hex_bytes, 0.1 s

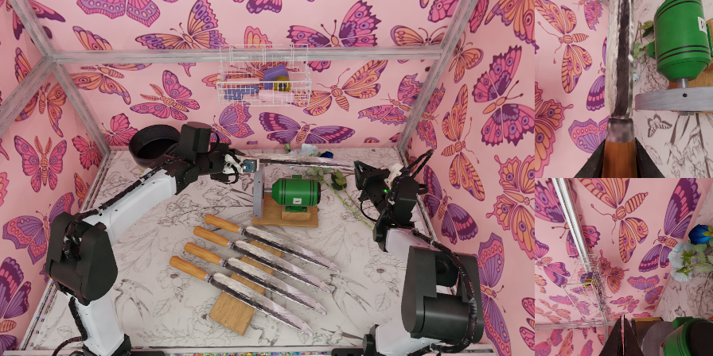R 247 643 571, -31 5 95, -1 100 -5, 2. L -77 640 590, 61 53 59, -4 76 -65, 25. Camera 882, -1 77 63, 100 1 0

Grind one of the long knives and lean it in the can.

8018108037EE7FD800FFF7F88088107F48017F2FFF
